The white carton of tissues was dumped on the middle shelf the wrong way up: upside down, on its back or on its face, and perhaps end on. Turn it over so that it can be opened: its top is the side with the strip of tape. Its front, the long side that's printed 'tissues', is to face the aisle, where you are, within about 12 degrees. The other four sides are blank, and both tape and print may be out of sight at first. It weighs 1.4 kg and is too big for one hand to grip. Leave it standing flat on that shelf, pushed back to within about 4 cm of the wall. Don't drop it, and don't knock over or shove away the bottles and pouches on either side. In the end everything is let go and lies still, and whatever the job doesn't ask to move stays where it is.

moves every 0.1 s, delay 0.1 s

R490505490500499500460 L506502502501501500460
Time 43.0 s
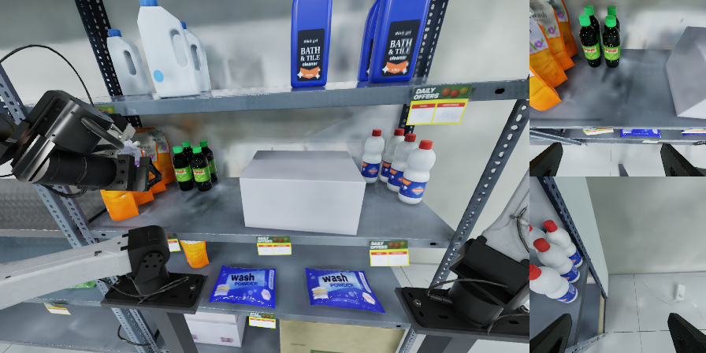C526 R665529366511555583599500486092 L424548351510553584599501488092

R480509480501498501460 L513505503501501499460
R479505481501498500460 L512505503501501499460
R475495480504497496460 L512507502501503500460
R469494479505496495460 L515506504501504499460
R465499474505496496477 L517507504501504499477
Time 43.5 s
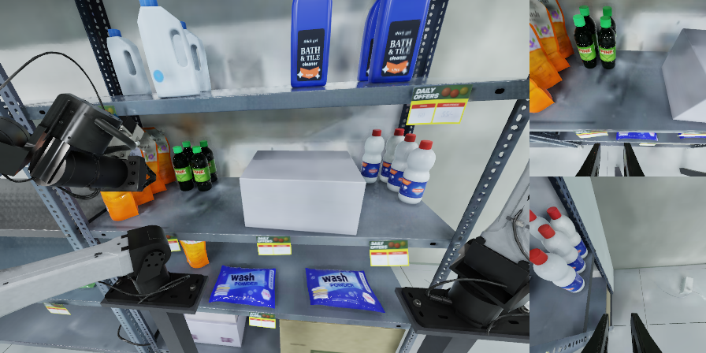C526 R659536359508558581599506486013 L428549353511552585599499488014

R475495483504496495500 L512506502501504500500
R475496484505496494500 L513507503501505500500
R471500482505496495500 L517506505502506499500
R466504477505497495500 L519507507502506499500
R476497486505496493500 L513506503501505500500
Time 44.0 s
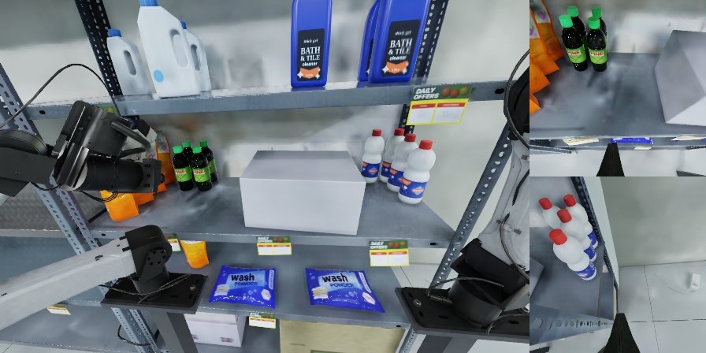C526 R648540349507556582599509486000 L434552356514550586599497485000

R475498488505496492500 L515506503500506499500
R471502487505497493500 L517506505501506498500
R464506483505498494500 L520508507501507498500
R476500490504497493500 L514506505501505499500
R476501494504497491500 L512504505501505498500
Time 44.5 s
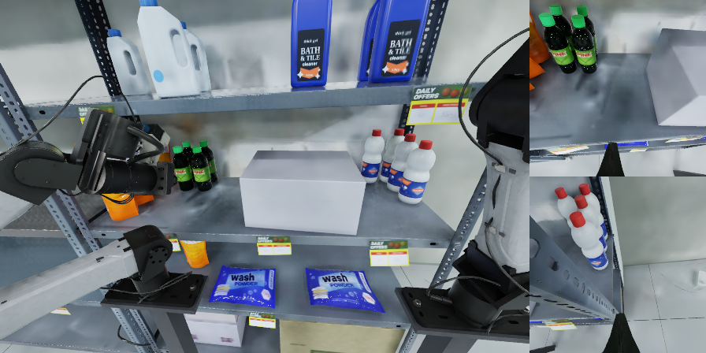C526 R637545341506554584599510486000 L440555359520549585598496480000

R470504495505497493500 L514504507502506498500
R461508494505498494500 L517507508502507498500
R475502497504497492500 L513506504501507499500
R476503502504496491500 L514505504501509498500
R471506505504496493500 L516503506502509497500
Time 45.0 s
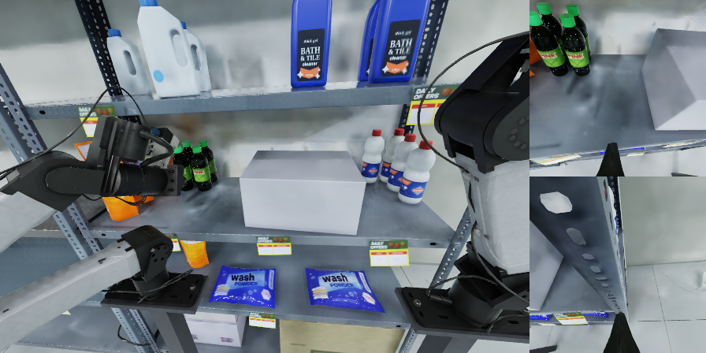C526 R624549338506552585599509488000 L443557362522547585597494478000

R462510507504496494500 L520506506501512498500
R475505506503497494500 L519505502501512499500
R477506510504495495500 L516505504501510498500
R473508515505493498500 L516505507501509498500
R468511518505492499500 L516507508501509498500
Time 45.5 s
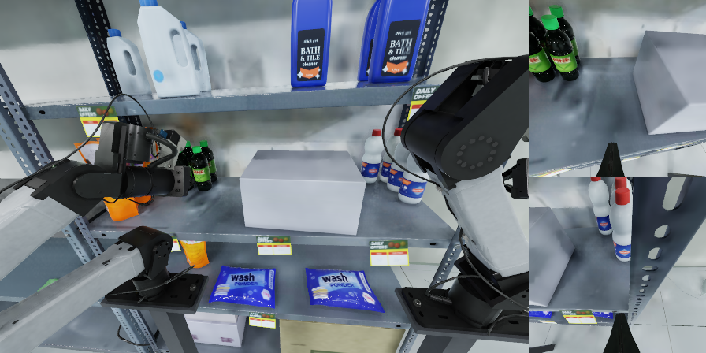C526 R612554340502550586600506494000 L448559366530544584595492470000

R468510520506491500500 L519510510500512497500
R468510521507491504500 L520511513500513496500
R470509521507491508500 L523513513500516496500
R470507519507491512500 L526514511501519496500
R472506518506491514500 L525514510501519496500
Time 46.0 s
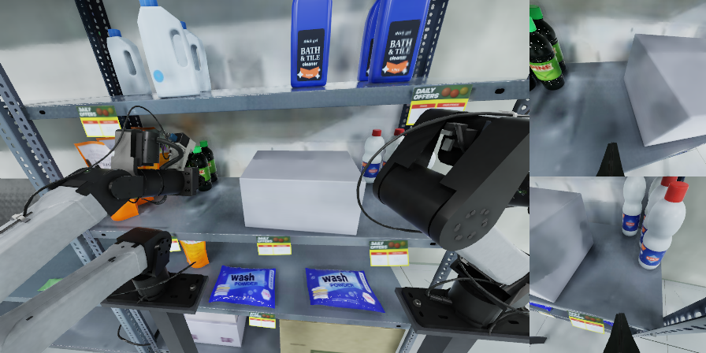C526 R600561347490547588599499512000 L453562373540540582591489461000

R473507518506491514500 L523513509501519495500
R473506518505491514500 L522512508501518495500
R472507517504491516500 L520511506501518495500
R473507517502491516500 L519510505501517496500
R474509516501492516500 L517510504501516496500
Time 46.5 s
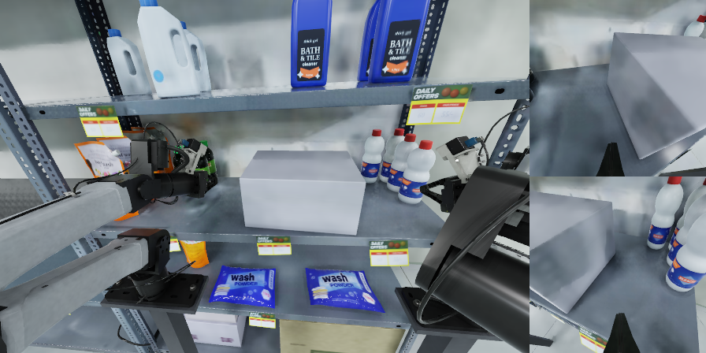C526 R590566355471537588595502531000 L459567379557535575582485445000

R476509515500493514500 L516509503501515496500
R478510514499494513500 L514509503501515496500
R480510514498494512500 L513508503502514496500
R482511514498494511500 L513508502502514496500
R483513513497495510500 L512508501502513496500
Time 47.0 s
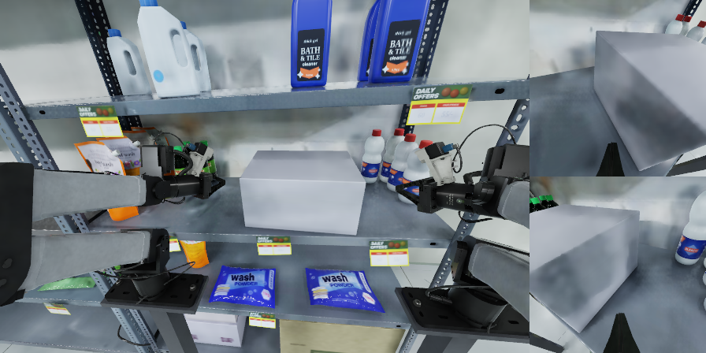C526 R581569362454528584589508545000 L464570384569531566572483432000

R483512512497495509500 L511508501501513496500
R485511511497495509500 L511508501501513496500
R487510511497495508500 L511506501502513496500
R487511509498495507500 L510506501503513496500
R487509508499494507500 L510506501503512496500
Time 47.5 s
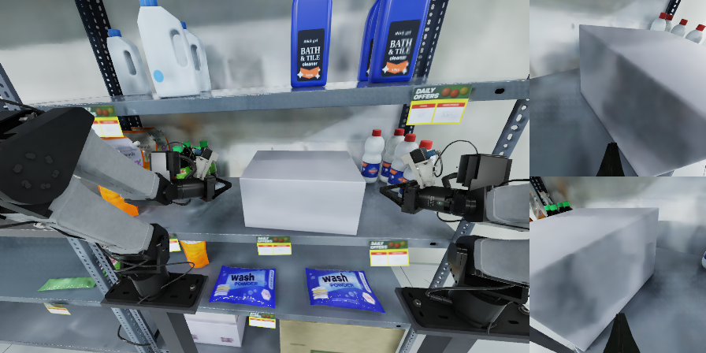C526 R574573368444523579583514554000 L468574387578527556561481423000

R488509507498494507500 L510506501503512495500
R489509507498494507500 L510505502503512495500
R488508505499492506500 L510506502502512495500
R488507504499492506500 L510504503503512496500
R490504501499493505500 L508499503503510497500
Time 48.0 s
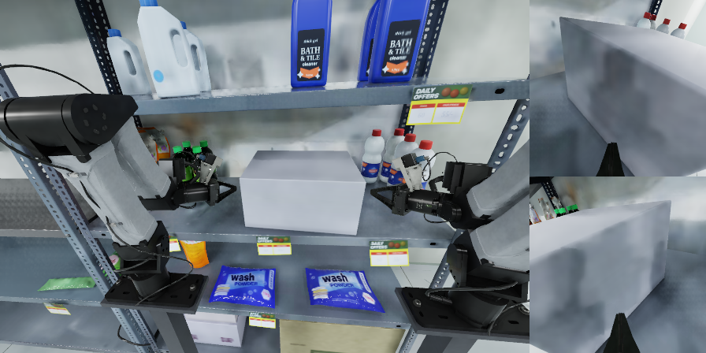C526 R571577372437518576578519560000 L471579389586521547550481416000

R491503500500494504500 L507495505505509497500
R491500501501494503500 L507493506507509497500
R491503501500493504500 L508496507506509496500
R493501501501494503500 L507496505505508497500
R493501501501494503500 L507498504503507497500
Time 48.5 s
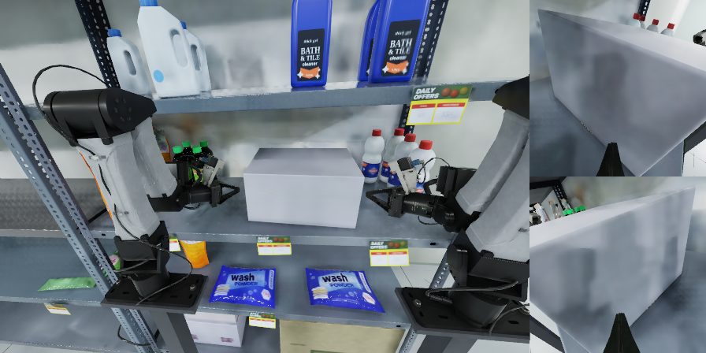C526 R569579373432516572573522565000 L473581390590517540543482411000

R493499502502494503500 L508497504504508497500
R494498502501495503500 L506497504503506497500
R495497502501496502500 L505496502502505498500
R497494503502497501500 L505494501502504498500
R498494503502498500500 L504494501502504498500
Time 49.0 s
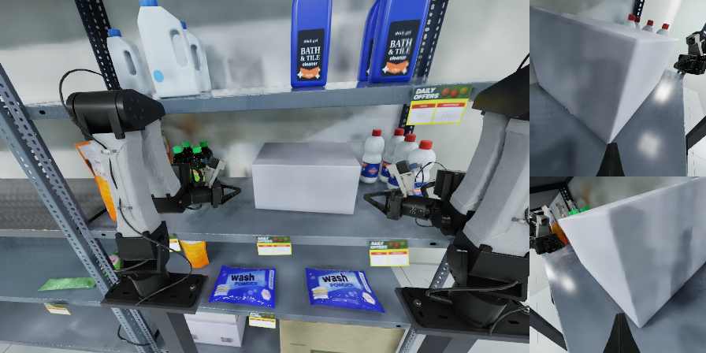C526 R568581373429514569570524567000 L474582391592515537539484409000

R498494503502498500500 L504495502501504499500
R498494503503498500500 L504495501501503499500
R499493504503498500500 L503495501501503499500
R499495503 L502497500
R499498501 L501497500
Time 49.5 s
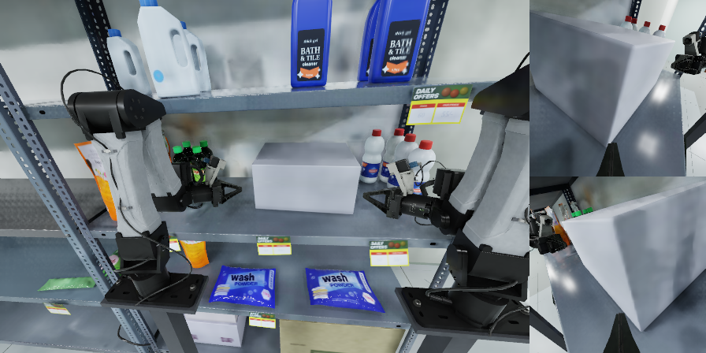C526 R567580374428513568569523569000 L475581392593513535537484408000

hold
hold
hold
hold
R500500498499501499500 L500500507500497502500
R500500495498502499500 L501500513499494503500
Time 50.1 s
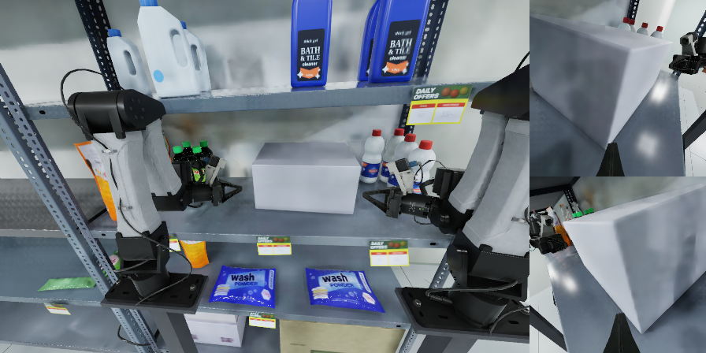C526 R567580374428513568568524569000 L475580392593513534535484408000

R501497496498504497500 L501499522500490506500
R503498497497506496500 L499497530501487508500
R510499504497511494500 L498494534503485509500
R517501512497515492500 L497494536505484510500
R521501526496515492500 L497495534505485510500
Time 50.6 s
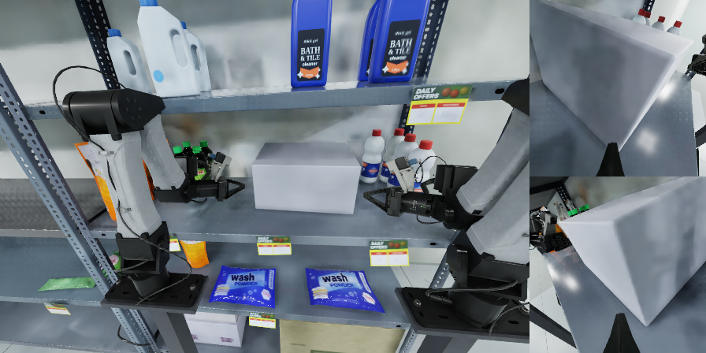C526 R567579372431519570572529563000 L477581398589521540544480412000

R523498539497514492500 L497495532504486510500
R521497540498512493500 L496494527505487509500
R516502535497508496500 L498492524506489509500
R512504529496504498500 L500493520505490508500
R509504525496501500500 L500493518505491507500
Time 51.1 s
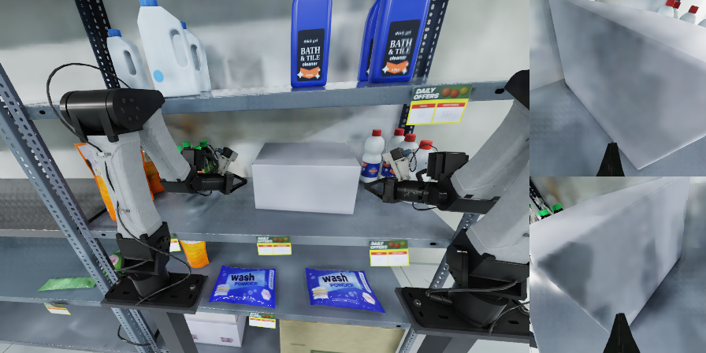C526 R573578385440526576580528553000 L478582407581530550556484418000

R507502521 L500493516505492506500
R505502516498499500500 L498493515505493505500
R504503513 L498493513504494504500
R502502508 L497494510504495504500
R500502506500498500500 L499494508503496504500
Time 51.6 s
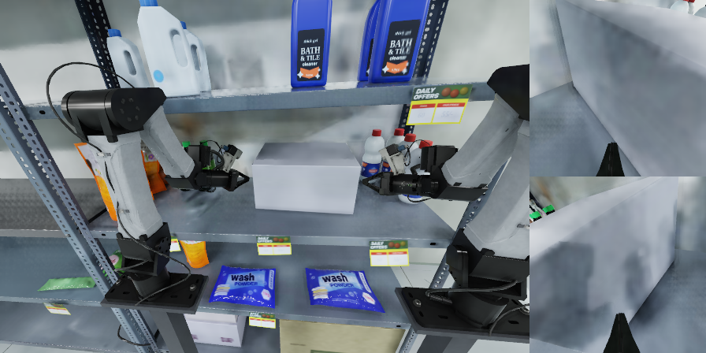C526 R574579392440528575580530552000 L479581411577533554560488421000

R498502505499496501500 L502494508504496504500
R497501507499495502500 L504492509505496503500
R496500507500494502500 L504492510504495503500
R497501505500495501500 L501493510504495503500
R498502502500497501500 L498493509503495503500
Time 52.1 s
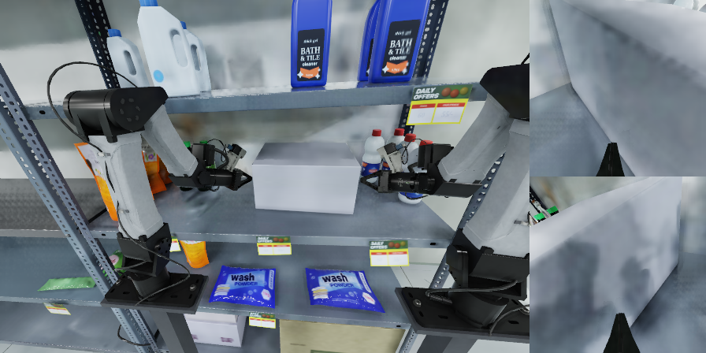C526 R574578395436527572577532555000 L482581411576535555562490422000

R499502500 L496495507502496502500
R500502500 L496495506503497502500
L497493506503497501500
L497494506503497501500
L497494505503498501500
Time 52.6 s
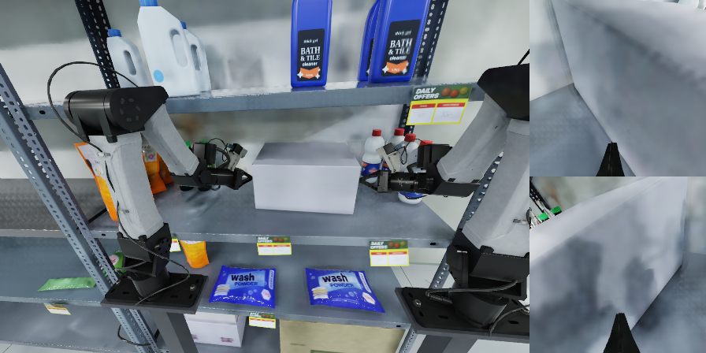C526 R573579395435527571575534557000 L482581412574536557563491423000

L498495503
L499496501
L499498501
hold
hold
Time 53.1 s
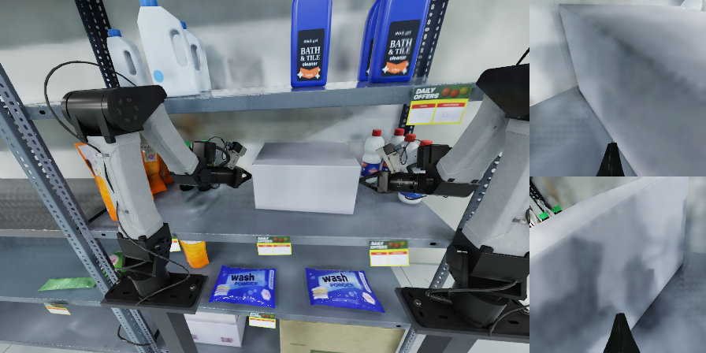C526 R573579395435527571575533557000 L481580413573536559565492424000

hold
hold
R490500503500498500500 L510500497500502499500
R480500505500495501500 L520500494499504497500
R472497500501490503500 L529495486500511495500
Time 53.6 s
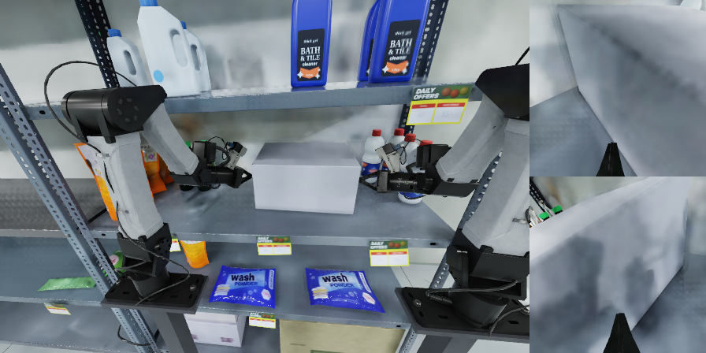C526 R572579395433526570574532559000 L483579413574535558564494423000

R470495494501488505500 L532493480499516492500
R475491489502487506500 L526492478500518491500
R472486485504484506500 L527487473502521489500
R470486476505482507500 L522486463502523488500
R467485467506480507500 L517486453502526488500
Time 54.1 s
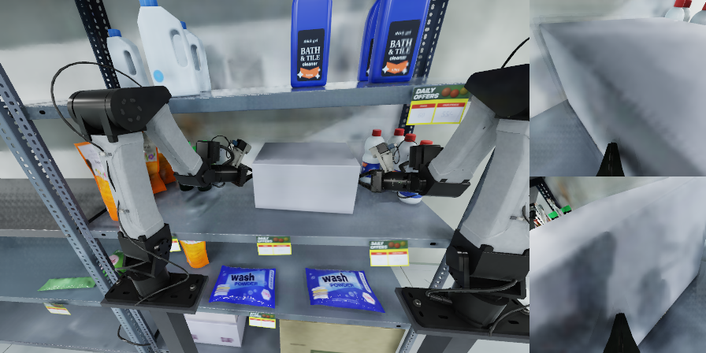C526 R568578397430523568571530563000 L487576413577528557560496420000

R463488454504477508500 L513491438499528489500
R460488447503475508500 L510493428498530489500
R462488448502477508500 L511493431498528490500
R462488445502476508500 L510493430498529490500
R461488443502476508500 L508493427498529490500
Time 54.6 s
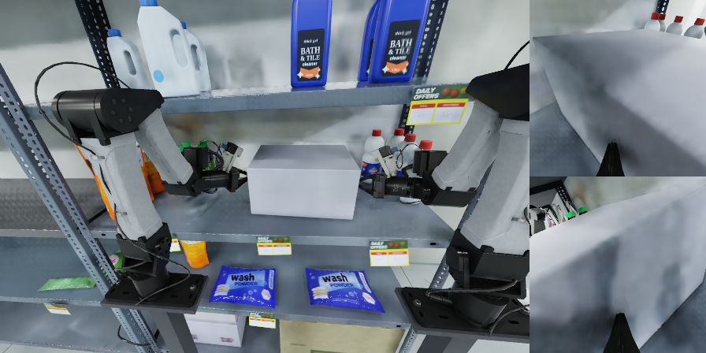C526 R565577388425518564566529570000 L483575403584521551553495415000

R461488443502475508500 L508494427498529491500
R461489442502475508500 L506496426498529491500
R462490440502475508500 L504498424498529491500
R464490444501475507500 L506499429497529491500
R468483449503476506500 L507491434500529491500
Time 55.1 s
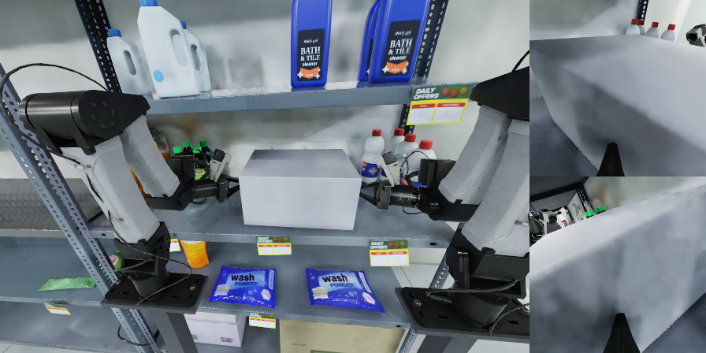C526 R560577376419513558559529575000 L478575389588516544546493411000

R471476454506476506500 L507484439503529491500
R474467459509477506500 L508476443504529491500
R477463464509478506500 L510471448504529491500
R479462467507479505500 L512470453503528492500
R481464468505481505500 L513471455502528493500
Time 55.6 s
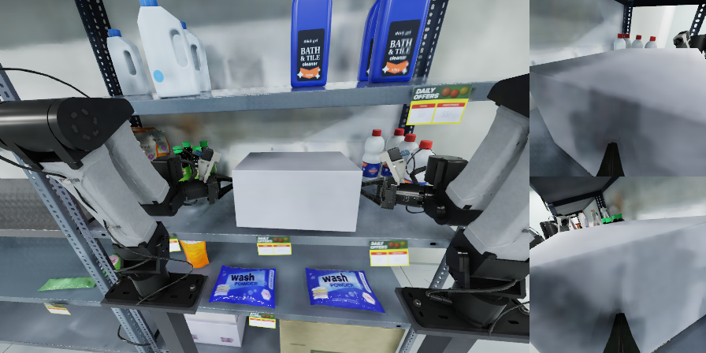C526 R557570370415506552552525582000 L475568382592507539540497408000

R483463471506482504500 L513470458503527494500
R484463474506483503500 L513468460503526495500
R485461476507484502500 L513466463504525496500
R486458479508485501500 L513463466506524497500
R486461481508486501500 L512466468506523498500
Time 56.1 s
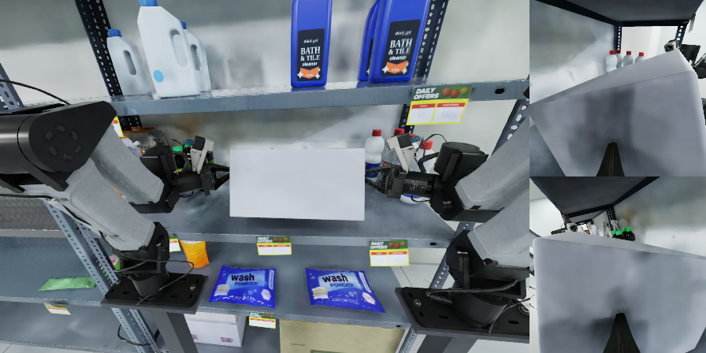C526 R556558367413499549547522585000 L475557379594499535534499406000

R486464481507487500500 L512469468506522499500
R486473483505487500500 L512476471506521501500
R486479484505487499500 L513481474506519501500
R485490492503487498500 L514491482504519502500
R485499500501487498500 L516500489502519503500
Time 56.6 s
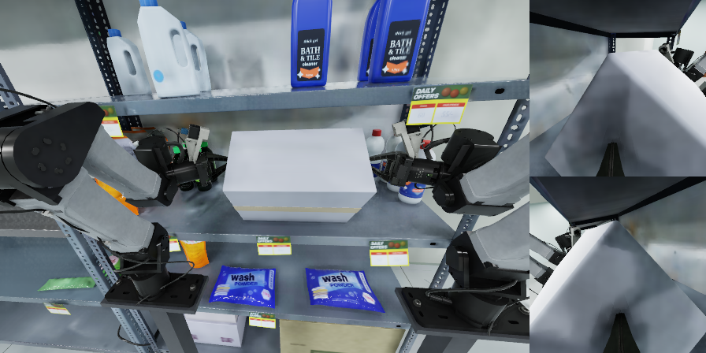C526 R557550367412495547545519587000 L475550378595495530530502405000

R485506510500488498500 L518508501499519503500
R485511516498489498500 L520512507499518503500
R484513518498490498500 L522513509499518503500
R483514517498490498500 L524514508499518503500
R481515515498490498500 L525515505500517502500
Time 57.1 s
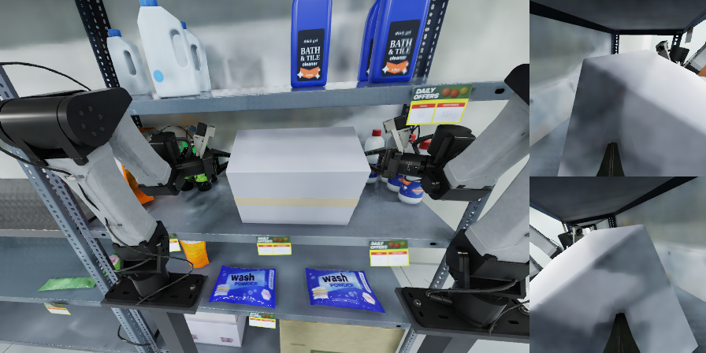C526 R558551379411496546545519587000 L476552389596497528528499404000

R479516512499489498500 L525516503501518502500
R477517506498489498500 L526516497499518502500
R475518501497488498500 L526517492499518502500
R478518497495491499500 L523517488497516502500
R480518496493493499500 L520518487495513502500
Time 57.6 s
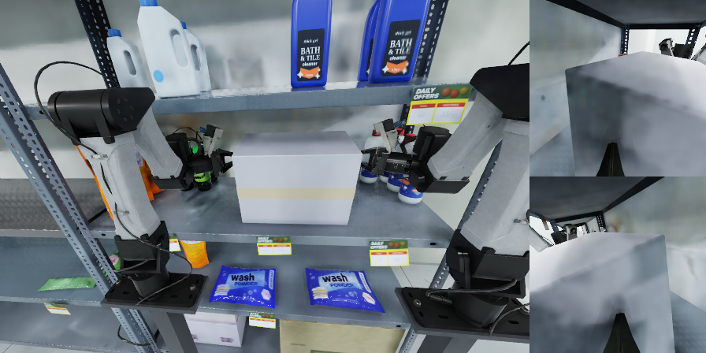C526 R559555391414498551550518585000 L477556402595499530530499405000

R487519495492497500500 L514517488494509501500
R493518494492499501500 L509517489494507501500
R497518494492500501500 L505516492493505501500
R499519496491502501500 L504516493493504500500
R502518495491503501500 L500515493493503500500
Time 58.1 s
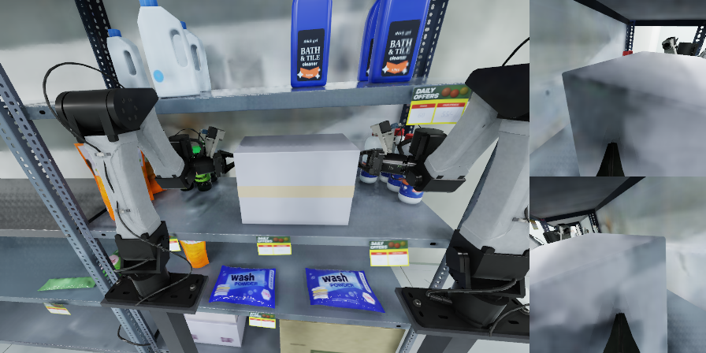C526 R559557394416499554553520582000 L477558404595500532532498405000

R505516494492503501500 L497514493493502500500
R507513493493504501500 L495514493493501500500
R508509493495504501500 L493513493493501500500
R510506493496504501500 L492512493493501500500
R510503493497504501500 L490511493494500500500
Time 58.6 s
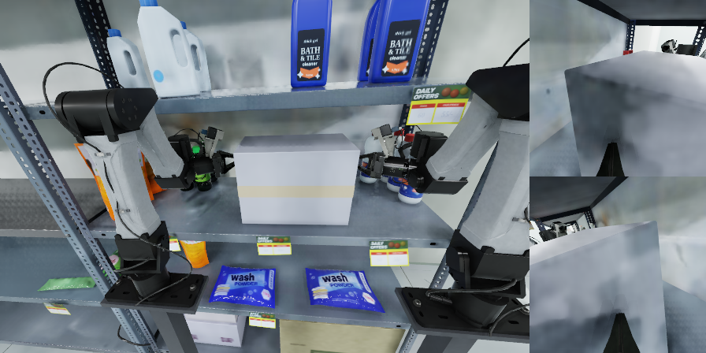C526 R561560393417502556555524580000 L477559404595501532532496405000

R509502493498504500500 L490509493495499500500
R505501493498503500500 L493509492496500500500
R503502493498502500500 L496509492496501500500
R501503493 L497511492495501500500
R501504494497502501500 L497511492495501500500
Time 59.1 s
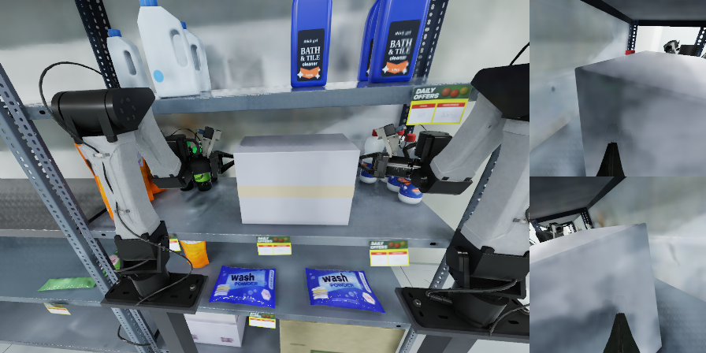C526 R563560393419502558557524579000 L474558404594501534534496406000

R501503494497502501500 L497511492495501500500
R501503494497502501500 L498510492496501500500
R502502496 L499508494497501500500
R502501498 L499505496
R501501500 L499503498
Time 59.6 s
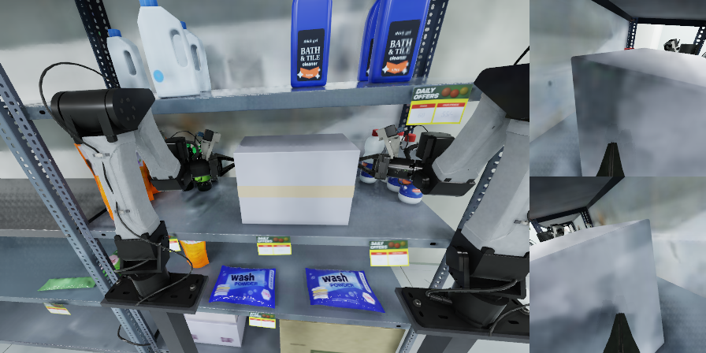C526 R563561392419503559557525578000 L474561403594502533533493406000

L500502499
hold
hold
hold
R499507488500499500500 L497507487
R497513475499498499500 L494513474
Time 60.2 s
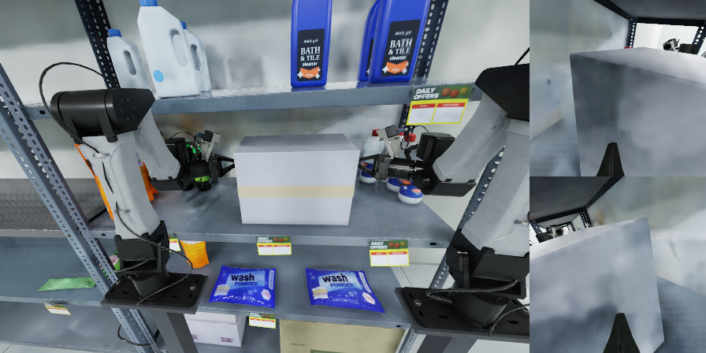C526 R564561391419503559558526577000 L474561402594502533533492406000

R497511477 L494511475
R497509475502497498500 L494509473500501501500
R496513471502496498500 L493510470
R496512473502496498500 L495508474
R495508479503495499500 L497507480
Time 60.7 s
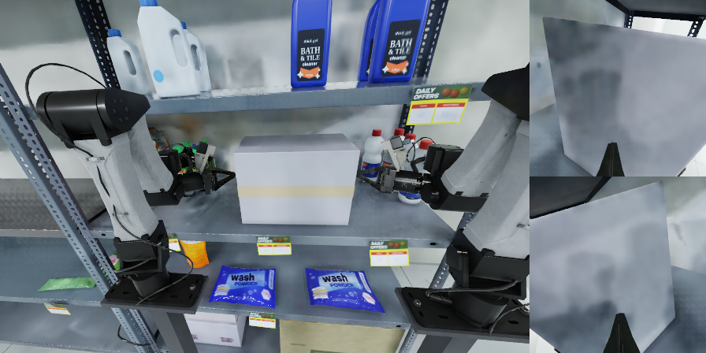C526 R563567381420506560558530575000 L471568390594504533534489407000

R496505482504495499500 L497505483
R488505487502494499500 L506503487501502500500
R480505492500492500500 L516500491501503500500
R475500491502488500500 L520496490502507500500
R474500488502485500500 L521496487502510500500
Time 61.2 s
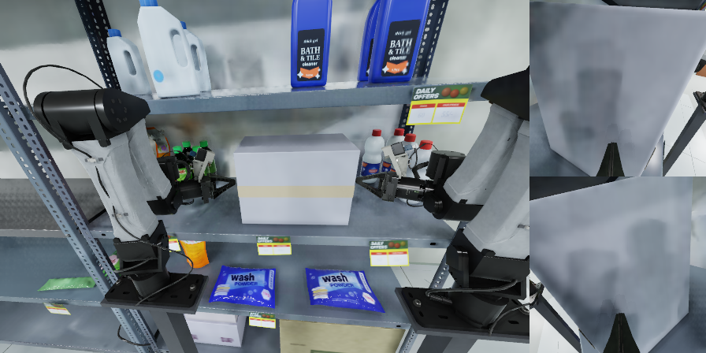C526 R560568376417505555554527579000 L473570383595504530530490405000

R477498482503483500500 L517494482503511499500
R476495475504480500500 L516492478505514499500
R477494467505480501500 L515491472505514499500
R478494460505480501500 L513491466505514499500
R479486460506480500500 L513482466508514498500
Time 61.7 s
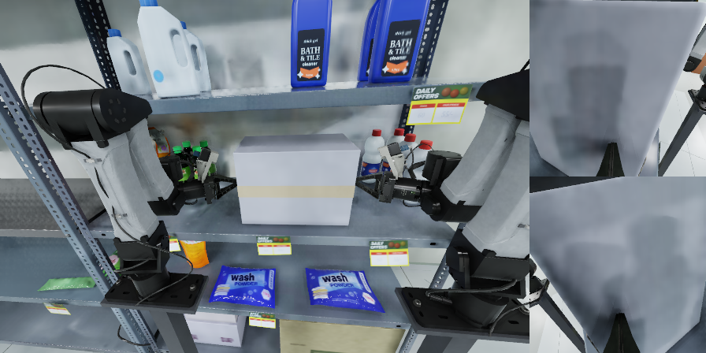C526 R557568374415503553552525582000 L475569381596503527528492404000

R481477464508480500500 L513474469510515498500
R481467467510480500500 L513465473511515497500
R481464470509480500500 L512461474509515497500
R481463472508481500500 L512461475507515498500
R482462474508481499500 L512460476506514498500
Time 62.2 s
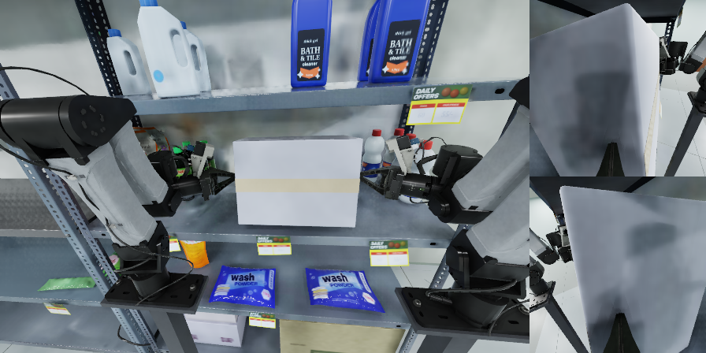C526 R557560369415499552551521583000 L475561377596499528528500404000

R482464476508481499500 L511461478508514499500
R482464477509482498500 L511462480508514499500
R482472482508482497500 L512469485507514500500
R482478485508483497500 L512476488505514500500
R482489495505483496500 L515488496503514501500
